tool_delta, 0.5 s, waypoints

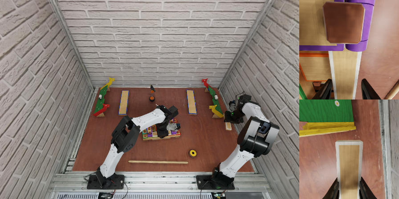R 541 811 470, 4 98 19, 98 0 -20, 31. L 80 839 391, 0 100 -1, 11 -1 -99, 45. Camera 903, 0 78 63, 100 0 0

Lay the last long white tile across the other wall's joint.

R500500500500501500469 L503497500501502500501
